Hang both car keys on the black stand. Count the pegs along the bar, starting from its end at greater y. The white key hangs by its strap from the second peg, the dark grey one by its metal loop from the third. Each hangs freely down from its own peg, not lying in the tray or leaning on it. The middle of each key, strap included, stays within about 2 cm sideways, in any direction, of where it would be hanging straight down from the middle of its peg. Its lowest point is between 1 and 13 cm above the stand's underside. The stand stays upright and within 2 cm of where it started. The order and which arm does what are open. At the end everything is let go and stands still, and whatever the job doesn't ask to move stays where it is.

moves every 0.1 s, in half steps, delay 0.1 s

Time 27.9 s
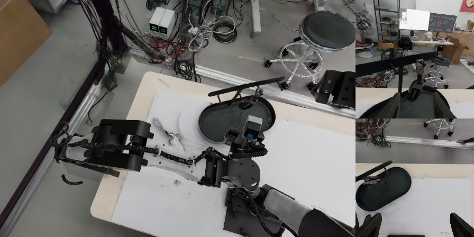C569 R595598303513589543596499473094 L553625302535501594593489465043

L428494493500492507500
L420500504499492510500
L405502509499494514500
L428498504499494510500
L429496511498494508500
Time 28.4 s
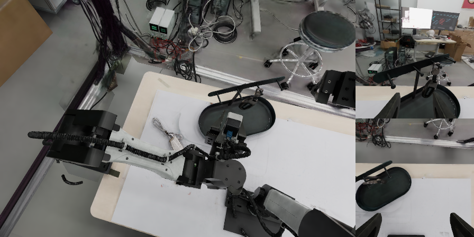C569 R595598303513589543596499473094 L540619302536504593593490465043

L426504517498496513500
L411510526499498517500
L434510522499498514500
R483508515497494502460 L438506529496498512500
R465514531493488504460 L435512540495498515500
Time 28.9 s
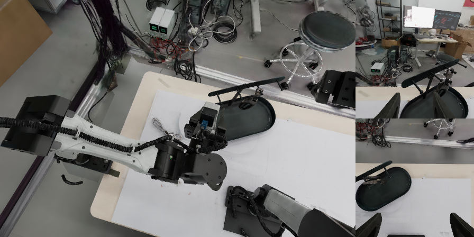C569 R595598303512589543596499474084 L527613304537507593593489464043

R452520544489482505465 L419518552493498519500
R464516534491490505485 L437518543496496516500
R460508531492492502492 L442518543493498516500
R448502530494490501500 L438526545491500520500
R431502537491486501500 L422528557487498522500
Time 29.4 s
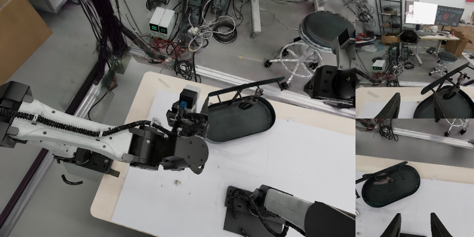C569 R586602310504592539599502486040 L516610311538513592592489463043

R452504525491492501500 L440522544492496517500
R454506521490494499500 L442522543489498516500
R448506518489494497500 L440532544486500523500
R430504524488490496500 L424534556482498525500
R448504515489494497500 L441528541486498520500
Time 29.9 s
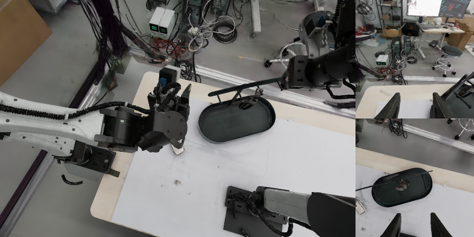C569 R571604318498593536600502500040 L502608322537524590593489464043

R453508512488498496500 L440530537485498521500
R451506511489496493500 L439536538481500523500
R436506518490492492500 L424534551478498525500
R451506511491494494500 L440528537482498520500
R454510509491498494500 L443526530483500522500
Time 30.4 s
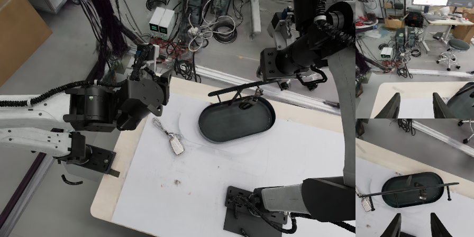C569 R559605323497595532600501509040 L491607330535534587594488467043

R450510510490498492500 L443522530480504524500
R435510516490494492500 L427510542477500524500
R450512510490496492500 L444498532483502518500
R455516507490498492500 L452488525484504517500
R452518506492498491500 L447490525482506520500
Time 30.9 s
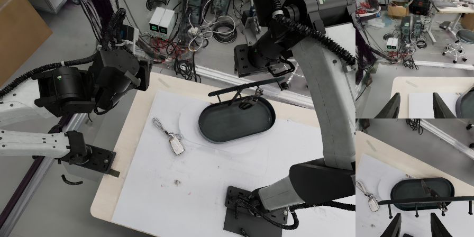C569 R546607327496596529599499516040 L478607336532547582594490469043

R435518512492494491500 L433484536480504521500
R450518507493494493500 L449488524487506517500
R454524505492496491500 L453486519487508517500
R453526503492496491500 L451486523485510521500
R439530507491492489500 L438474536483506522500
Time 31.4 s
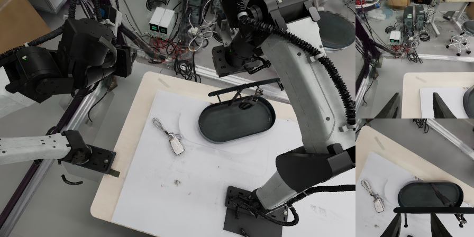C569 R534611329496596526597498524040 L467602342529557577595492470043

R450526502492494491500 L458482528488506519500
R454534498489494490500 L470498523486510520500
R455536495489494490500 L469508526484510524500
R441542496489492490500 L457498538483506522500
R433554487485488488500 L461492536488506519500
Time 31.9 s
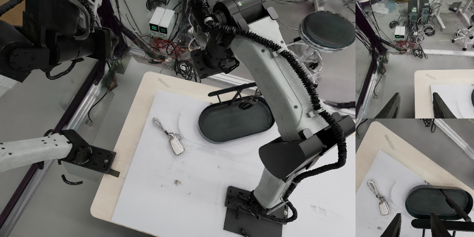C569 R519617331496598522594497533040 L454595348524564573596497471043

R436560480485486488500 L471498529490508518500
R441560480485488488500 L478506525490508518500
R447560474484488489500 L487510522491508515500
R448566469481486488500 L494512518493506511500
R448566464481486488500 L501512513494504509500
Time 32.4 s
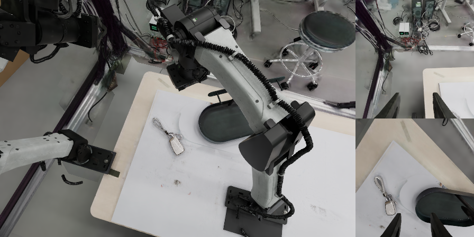C569 R506629326500599512590495544040 L449593351522568569595501469043

R450568456479484489500 L502510515497502507500
R452570448478484490500 L502508518499500505500
R456574443476484491500 L502508518500500507500
R462580439474482488500 L500506516
R466584436474482488500 L498500513
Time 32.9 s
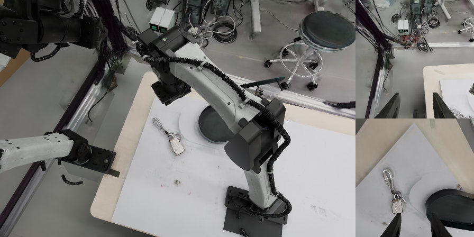C569 R498638318503600503584496554040 L450595351522570568595502467043

R471580438477484489500 L498496508
R481562450480486491500 L497494507
R487554459483488492500 L499496505
R491550466486490492500 L499496505
R495552465486490492500 L499496505
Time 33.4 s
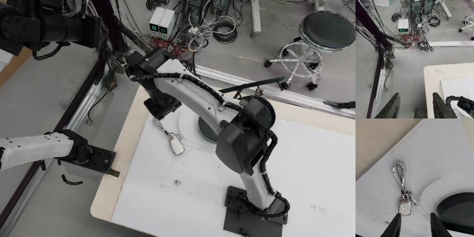C569 R492648310507600495580497560040 L450595352521571567594503467043

R495550465488492491500 L499496505
R496546470489492493500 L500496504
R496540474489492493500 L500496504
R499538475489494493500 L502496503
R499536475489494493500 L501498502
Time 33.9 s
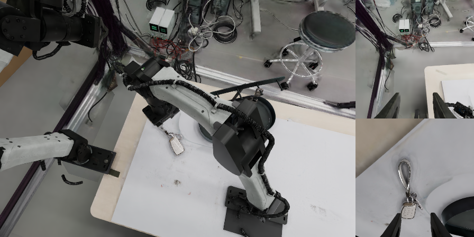C569 R491653307509599492578498563040 L449595352521571568595503468043

R502536473488494491500
R500536474488494491500
R504532476490494492500
R505528478490494492500
R506522480490496492500
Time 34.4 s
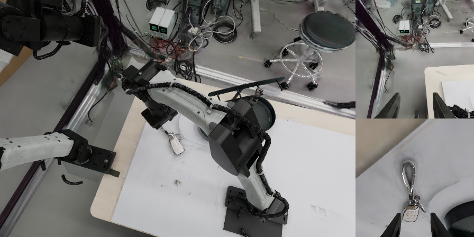C569 R490656305510599490577499564040 L449595353521570568595503468043

R504518484491496494500
R505518485491496494500
R505518485491496494500
R505516485491496494500
R506510487494496494500
R506502491
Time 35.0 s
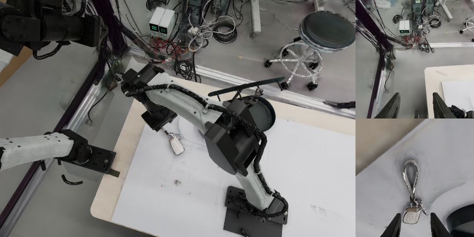C569 R490659304512599488576499565040 L449595353521570568595503468043

R507498493
R509498495
R509498495
R509498495
R507498496
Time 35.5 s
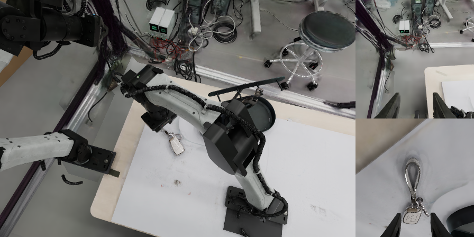C569 R490659303512598488575499566040 L449595353521570568595503468043

R505498497
R503498498
hold
hold
hold
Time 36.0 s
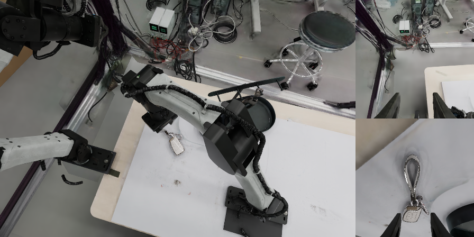C569 R491659303513598487575499566040 L449595353521570568595503468043

R505506490488502491500
R508514479476504480500
R500530484473504479500
R493538493478502483500
R496524493484502489500
R496512498492502495500
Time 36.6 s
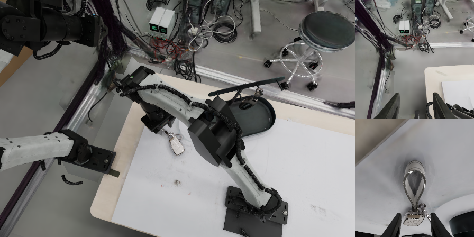C569 R490667302523594476575499566040 L449595353521570568595503468043

R497504499497502499500
R498506501
R495512503501502502500
R493514504
R497520502
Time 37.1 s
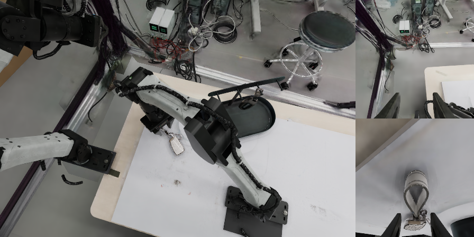C569 R490668302523594475575499566040 L449595353521570568595503468043

R498522501500502500500
R500526500
R493520504501502502500
R491516508
R486512511505502504500
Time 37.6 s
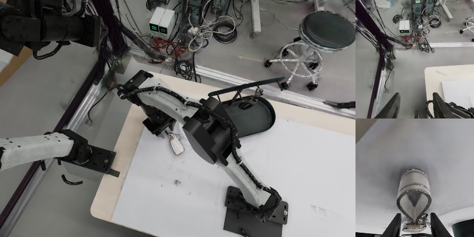C569 R492670300526593472575498566040 L449595353521570568595503468043

R486510511505502504500
R486510511505502504500
R486510511505502504500
R486508511506502506500
R486504511506500506500
R487504510505500504500
R487504510505500504500
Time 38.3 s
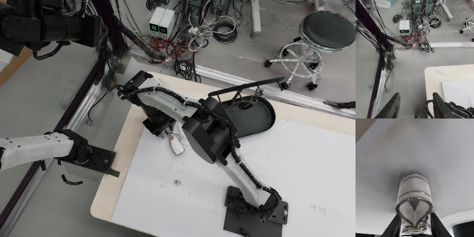C569 R492670300526593473575499566040 L449595353521570568595503468043

R493504507
R498504501
hold
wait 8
R498502501500502500460
R498502501500502500460
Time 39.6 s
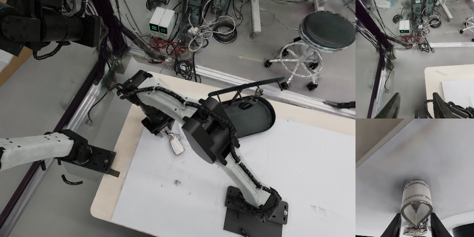C569 R490670301524594474576499566028 L449595353521570568595503468043

R502500499500500500483
R503500498500500500491
R503500498500500500491
R503500498499500498491
R503480498
R504460500
R516430504509506506491
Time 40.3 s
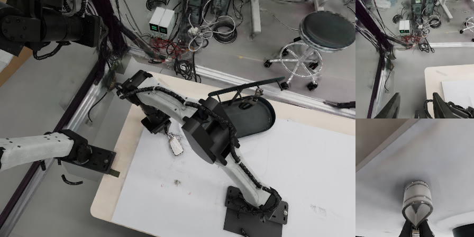C569 R490670302524594475576499565010 L449595353521570568595503468043

R535404507517510513491
R558388500529514517491
R562372502541516524491
R567374506549518526491
R569388509553518526491
